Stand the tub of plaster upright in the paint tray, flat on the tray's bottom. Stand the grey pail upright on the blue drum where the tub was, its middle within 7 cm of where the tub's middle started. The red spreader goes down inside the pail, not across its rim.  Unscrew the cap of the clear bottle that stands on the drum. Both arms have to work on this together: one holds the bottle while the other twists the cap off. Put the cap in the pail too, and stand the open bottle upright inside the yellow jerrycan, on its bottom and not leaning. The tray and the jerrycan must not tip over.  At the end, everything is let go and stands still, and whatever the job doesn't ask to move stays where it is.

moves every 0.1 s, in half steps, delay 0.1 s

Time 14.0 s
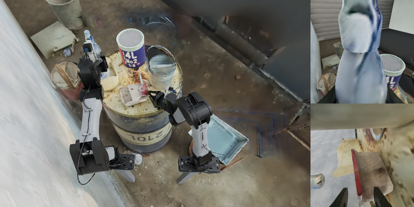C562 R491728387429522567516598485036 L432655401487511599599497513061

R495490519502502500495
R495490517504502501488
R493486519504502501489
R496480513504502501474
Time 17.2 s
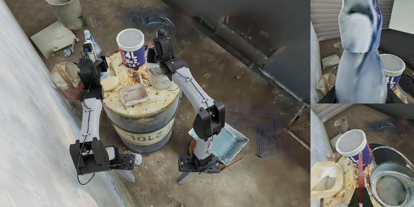C562 R498666410472551581595526517006 L432655401487511599599497513061

R546484540503506468495
R539486531506506477495
R536486528505506481495
R535488524503506482495
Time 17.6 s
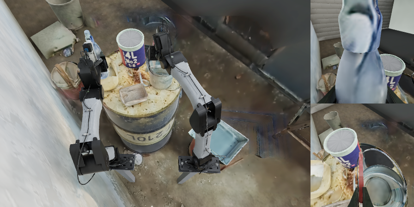C562 R501667415480556581598512515006 L432655401487511599599497513061

R535488524503506484495
R535492522503506484495
R533492522500506486495
R533492522500506486495
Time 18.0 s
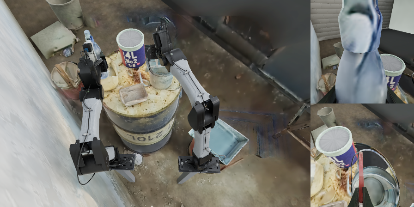C562 R503668417486558580599505514006 L432655401487511599599497513061

R533490522502506486495
R530488517504504490495
R524486512503504494495
R523486510505504497495
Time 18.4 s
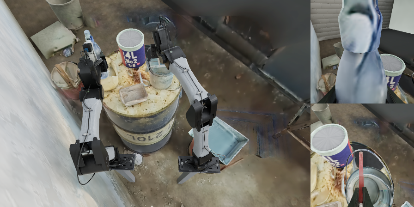C562 R505668419490560579599499513006 L432655401487511599599497513061

R521486510504504499495
R521488508
R519488507
R515488507
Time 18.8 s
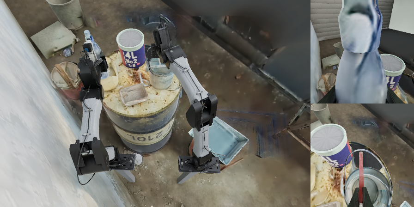C562 R506668419491560580599499513006 L432655401487511599599497513061

R510488504
R504488503
R502490500
R500492500
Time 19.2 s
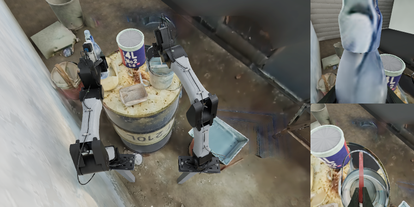C562 R508668420492559580599498512006 L432655401487511599599497513061

R500496500
R500496500
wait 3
R504526503496500501495
R507554505491500503495
R510586504483500503495
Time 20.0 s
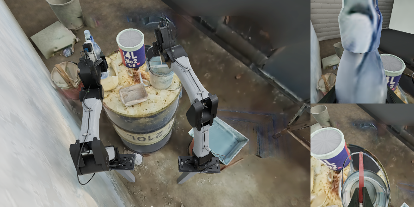C562 R508667421491557581599499511006 L432655401487511599599497513061

R507610497477498502495
R501608496477496506495
R497614493475496506495
R496638487468494507495
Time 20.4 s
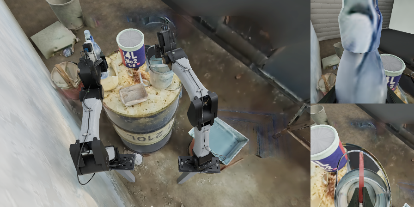C562 R511674424493558581600500509006 L432655401487511599599497513061

R490662484463492506495
R488656478459490503495
R483648471458490499495
R481660470455490501495
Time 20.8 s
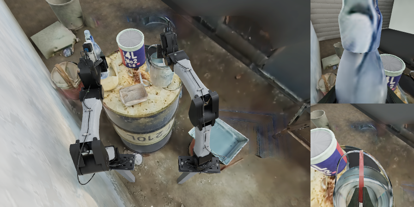C562 R513677427492556583600504508006 L432655401487511599599497513061

R482656473458490499495
R480650472458490499495
R478644472460490499495
R480652474459490501495
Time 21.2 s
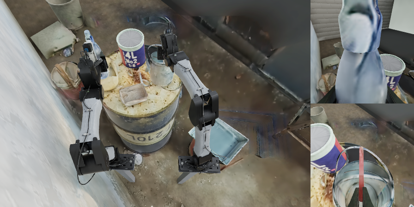C562 R513680426491558581600504508006 L432655401487511599599497513061

R480648472460490499495
R478640472462490500495
R480646474461490502495
R482640475461490502495
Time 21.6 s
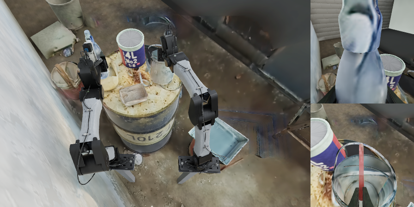C562 R513684427491560579600504508006 L432655401487511599599497513061

R480644474461490502495
R478644472461490502495
R481642470463490502495
R482632473465492502495
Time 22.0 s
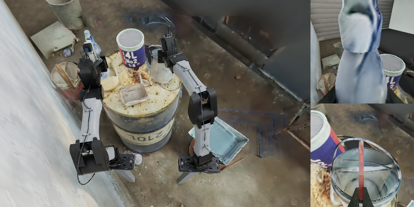C562 R513689427490563577600505508006 L432655401487511599599497513061

R483638471463490502495
R481644470463490502495
R481644470463490502495
R481644468462492500495
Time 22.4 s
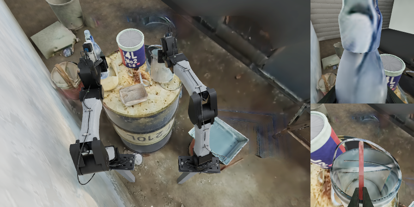C562 R513689427489562577599506509006 L432655401487511599599497513061

R483644469462492500495
R483644469462492500495
R483644469462492500495
R483644469462492500495
R481644468462492500495
R481644468462492500495
R483644469462492500495
R483644469462492500495
R483644469462492500495
R481644468462492500495
R481644468462492498495
R500500500500500500495
R500500500
R496506497
R494508497
R494506487
R494508477
R493508468
R495508459
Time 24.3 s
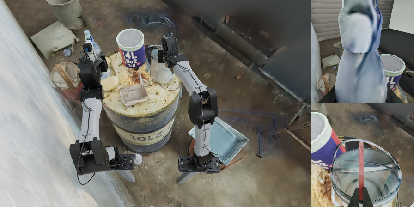C562 R513689427489562578599507509006 L432655401487511599599497513061

R496508453
R492506450
R488506449
R486506449
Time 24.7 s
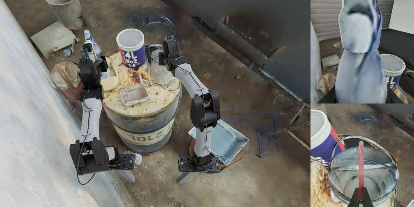C562 R514689423489562578599506509006 L432655401487511599599497513061

R486510449
R486510449
R488512451
R488514453
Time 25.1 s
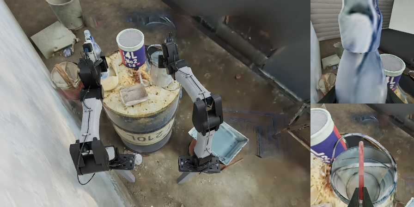C562 R513688418489561578599506509006 L432655401487511599599497513061

R489514458
R490516460
R490516462
R492518462
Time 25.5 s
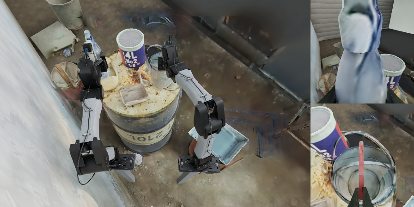C562 R513688414489561578599506509006 L432655401487511599599497513061

R491516466
R492518472
R494516477
R493518479
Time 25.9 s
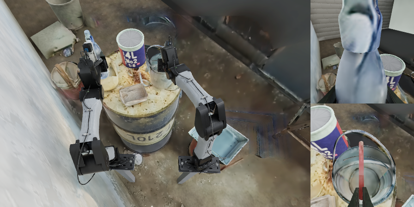C562 R513687412489561578599507509006 L432655401487511599599497513061

R493518479
R493518479
R495512483
R498506489
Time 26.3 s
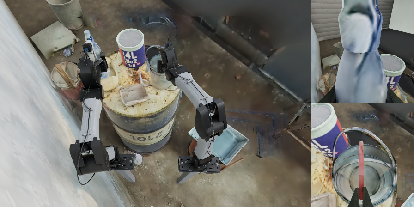C562 R512689411489562578599507509006 L432655401487511599599497513061

R499504496
hold
hold
hold
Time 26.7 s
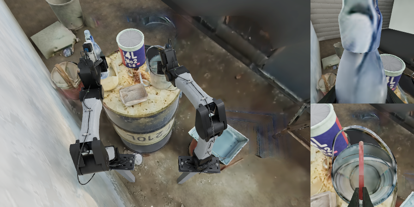C562 R512690410489563577599507509006 L432655401487511599599497513061

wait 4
R500508502494496501495
R499518506486494502495
R498522512481494503495
R494518525483492505495
R492528533481492505495
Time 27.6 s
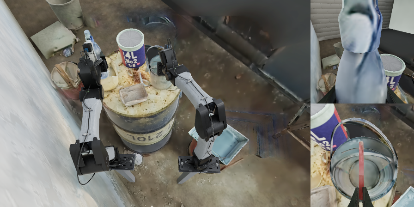C562 R512692408489569572599506510006 L432655401487511599599497513061

R496536536477492504495
R498540536477494502495
R498540536477494502495
R498540536477494502495
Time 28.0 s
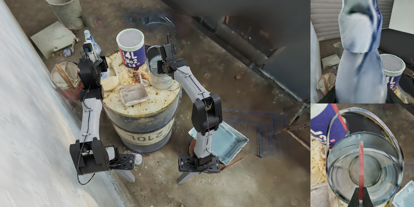C562 R512696411488577562599507510006 L432655401487511599599497513061

R500538536477494502495
R500540536477494502495
R500542536477494502495
R498542536479494503495
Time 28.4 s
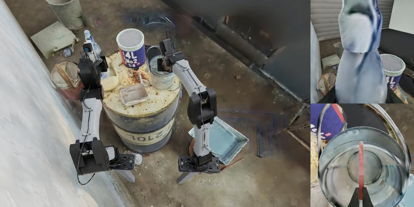C562 R512699414488584553599508510006 L432655401487511599599497513061

R498540534483494503495
R499536530486494502495
R500526524491496503495
R502526525491496503495
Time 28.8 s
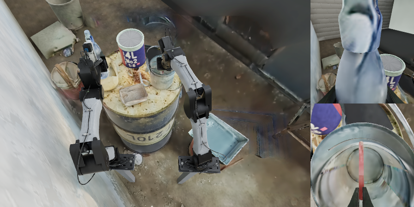C562 R511703416487588545599509511006 L432655401487511599599497513061

R502528523489496502495
R504532527489498502495
R504538525489498502495
R505532521491498503495
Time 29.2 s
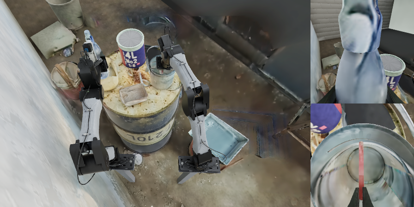C562 R511705417487590542599509511006 L432655401487511599599497513061

R505526519494498501495
R505520517
R507520517
R508522515
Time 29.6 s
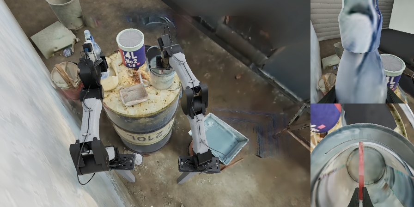C562 R510706418487591540599509511006 L432655401487511599599497513061

R508522515
R506520511
R503512507
R499502504
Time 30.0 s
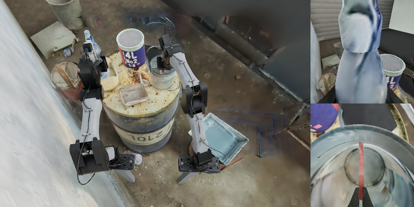C562 R512709420487592538599509511006 L432655401487511599599497513061

hold
hold
hold
hold
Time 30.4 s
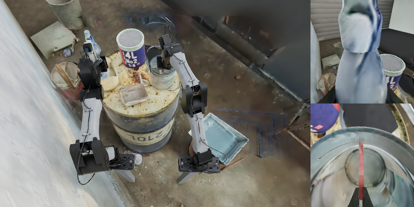C562 R511708420486591539599510512006 L432655401487511599599497513061

R500504498500500500514
R502504500500500500511
R502504498500500500517
R502504498500500500509
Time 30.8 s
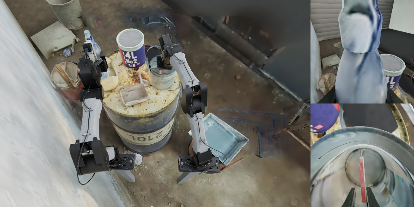C562 R511708420486591539599510512019 L432655401487511599599497513061

R500504498500500500505
R501504496
R499482494500500498500
R497458491503500496500
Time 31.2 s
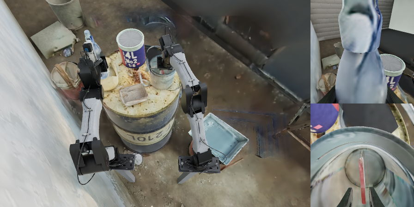C562 R511709420486591538599510512025 L432655401487511599599497513061

R497432491507500493500
R494412501515500494500
R498440475508490491500
R499474447500480486500
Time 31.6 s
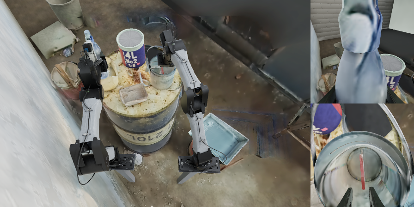C562 R512699418487591540599509512025 L432655401487511599599497513061

R499490419490470484500
R495468410496464485500
R491456409500456490500
R487460407498452489500
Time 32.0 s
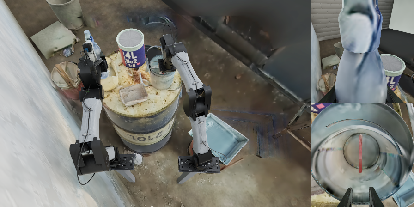C562 R515700406489594531596502526025 L432655401487511599599497513061

R478472413498448489500
R469484416495446491500
R462492425495442491500
R459492432497442493500
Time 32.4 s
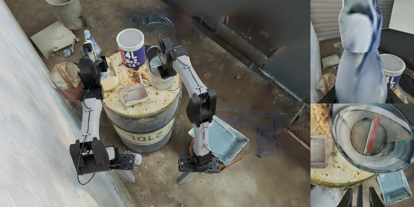C562 R513698396488596526589499546025 L432655401487511599599497513061

R455494444499442496500
R452496449501442496500
R448500459503442496505
R445502464504440499505
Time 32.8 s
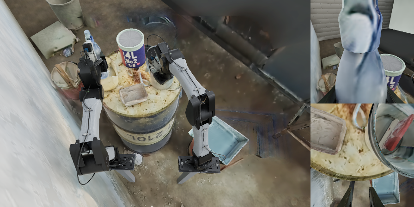C562 R507701389484597520573498568026 L432655401487511599599497513061

R442506472504440499506
R439512478504440499500
R436522481504442499500
R433530487504442499500
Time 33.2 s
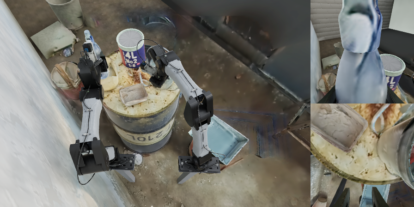C562 R500702386481597517551495586033 L432655401487511599599497513061

R433536487503442496505
R436536483503440496505
R436530485504440499505
R436522485506440501500
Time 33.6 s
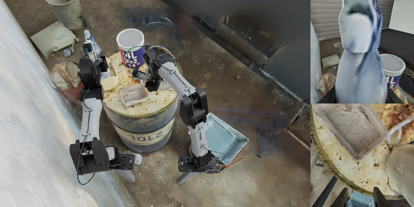C562 R492709383480597510522495597038 L432655401487511599599497513061

R436520483506440501505
R434520481506440501500
R448512485504456503500
R454510484504460503500
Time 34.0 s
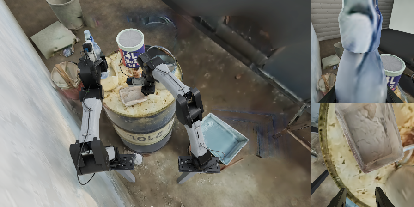C562 R486713381479598505498494600042 L432655401487511599599497513061

R458508487504464503500
R456508485504464503500
R460506485501472504500
R464506486501474504500
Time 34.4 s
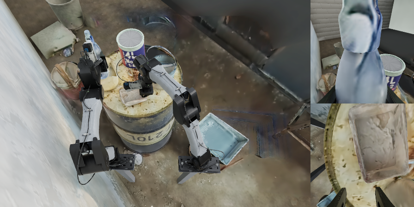C562 R483715380479598503482493598043 L432655401487511599599497513061

R465504490503476505500
R464504488504476503500
R462506488502476502500
R462508488502478502500
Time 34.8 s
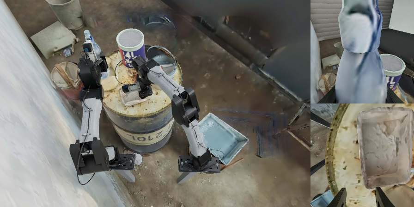C562 R481717379478598502472492596043 L432655401487511599599497513061

R465506488502480502500
R471502489500484502500
R475498492499488504500
R479498492499492504500
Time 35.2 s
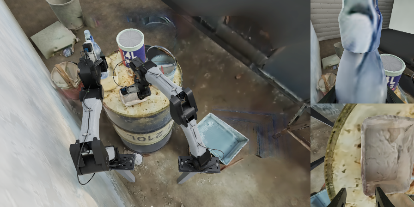C562 R478718378478598501465492593043 L432655401487511599599497513061

R481498491500494502500
R481498491
R481498491
R483498493
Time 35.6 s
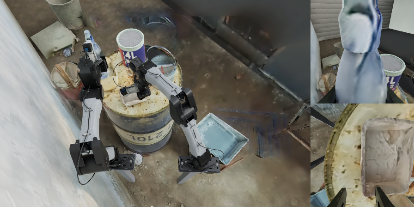C562 R477718378478597501464491593043 L432655401487511599599497513061

R491500494
hold
hold
hold
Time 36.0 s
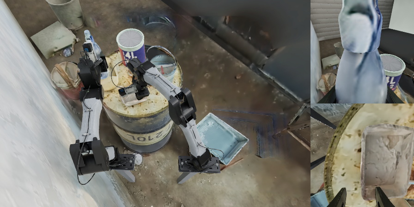C562 R476718377477597500462491592043 L432655401487511599599497513061

R492522501
R483546503
R478568500498502500500
R483586493494504497500
R488592490493506495500
R488590490493506495500
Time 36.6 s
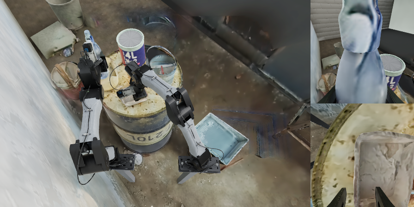C562 R471726379475597502461488591043 L432655401487511599599497513061

R494570489493506495500
R502554488493506495500
R508534491495506495500
R507524493496506497500
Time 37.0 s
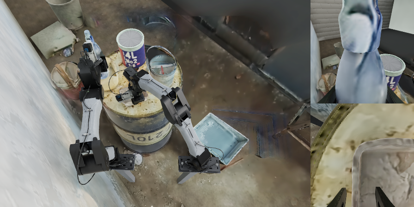C562 R468734378476597501462490592043 L432655401487511599599497513061

R510522491496504497494
R510522491497504495494
R510520489497504495486
R510518491497504495489
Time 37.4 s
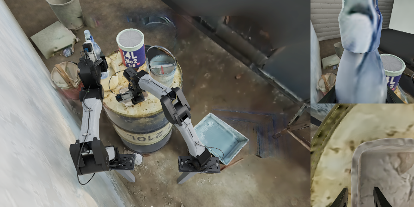C562 R468735378476597501462490592035 L432655401487511599599497513061

R507514493496504497485
R507512493496504497489
R510512489495502495488
R508512489497500495491
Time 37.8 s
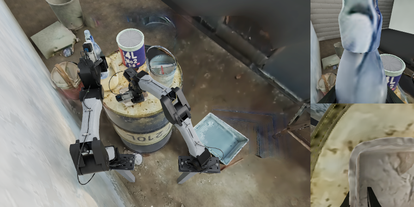C562 R468736379475597502464489593018 L432655401487511599599497513061

R507512493496500497484
R507514495497500495487
R504514501
R504514503
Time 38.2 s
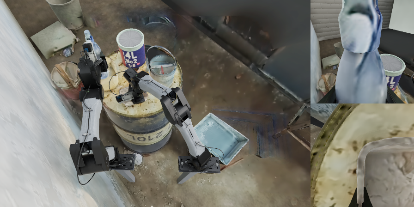C562 R469735377476597500464491593005 L432655401487511599599497513061

R504514503
R504468503
R504424503
R499424508
R486434524513500508496
R476442535518500513496
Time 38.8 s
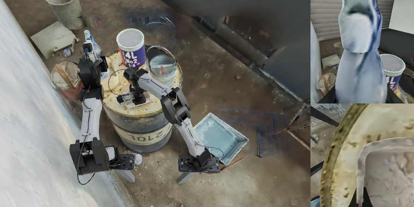C562 R472733373483598492464501593005 L432655401487511599599497513061

R476442535518500513496
R476442535518500513496
R476442535518500513496
R479444531518498513496
R484452526514498511496
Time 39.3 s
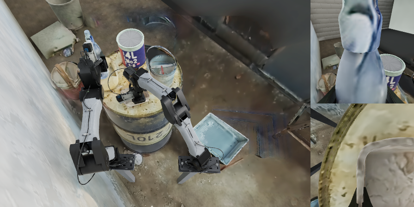C562 R471732375481598494464498593005 L432655401487511599599497513061

R489464516511498508496
R494470511509498506496
R497478506505500505496
R497480504
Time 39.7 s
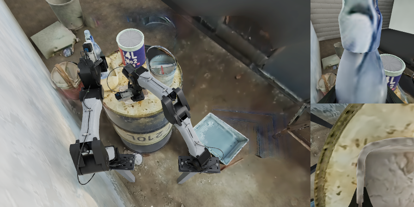C562 R470729377479598498464494593005 L432655401487511599599497513061

R497480504
R500480502
R500482502
R500486502
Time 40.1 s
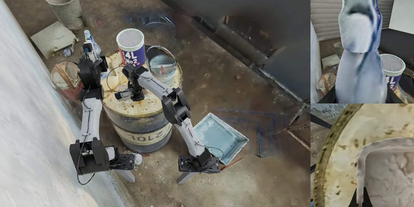C562 R469728377478598499464493593005 L432655401487511599599497513061

R500494500
hold
R502506498
R502506498
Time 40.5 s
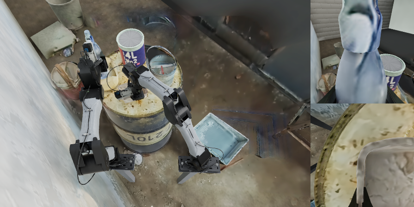C562 R469726378477597500464491593005 L432655401487511599599497513061

R502506498
R502506498
R502506498
R502506498
R500506498
R500506498
R522502477502502498496
R544496457506504499496
R561488441505506497496
R568480442509508497496
R567482450512512500496
